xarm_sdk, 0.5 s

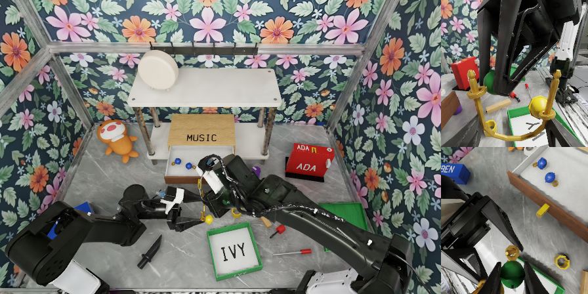R 227 -16 234, 36 56 -75, 70 -69 -18, 25. L 212 9 191, -2 -100 1, -100 2 -4, 68. Camera -130 -44 883, 64 -1 -76, 0 -100 1
right.set_servo_cartesian([226.6, -15.7, 233.7, -166.6, -39.9, 36.8])
right.set_gripper_position(225)
left.set_servo_cartesian([212.5, 8.9, 191.5, -73.2, -87.3, 162.3])
left.set_gripper_position(615)

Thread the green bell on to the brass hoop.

right.set_servo_cartesian([231.3, -11.5, 249.6, -166.0, -43.3, 36.4])
right.set_gripper_position(130)
left.set_servo_cartesian([213.1, 9.8, 184.1, -99.2, -89.4, 188.7])
left.set_gripper_position(515)
